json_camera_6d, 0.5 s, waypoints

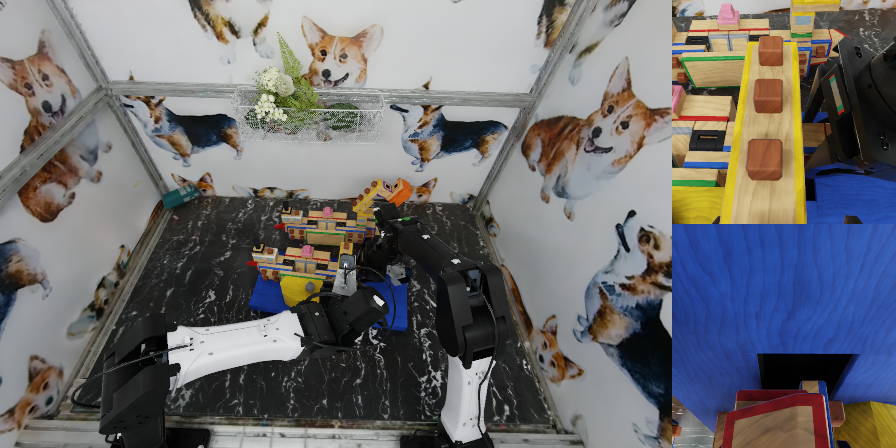R 61 140 836, -50 52 69, -12 75 -65, 43. L 24 140 708, 11 -33 94, 99 9 -9, 51. Camera 803, 2 -65 -76
{"right": {"position": [0.061, 0.140, 0.836], "rotation": [0.855, 0.413, 0.315, -0.122, 0.750, -0.651], "gripper": 0.043}, "left": {"position": [0.024, 0.140, 0.708], "rotation": [0.054, -0.939, -0.339, 0.992, 0.089, -0.087], "gripper": 0.051}}

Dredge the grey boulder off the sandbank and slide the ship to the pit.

{"right": {"position": [0.056, 0.164, 0.820], "rotation": [0.852, 0.424, 0.307, -0.076, 0.680, -0.729], "gripper": 0.000}, "left": {"position": [0.018, 0.143, 0.717], "rotation": [0.086, -0.940, -0.331, 0.991, 0.115, -0.068], "gripper": 0.052}}
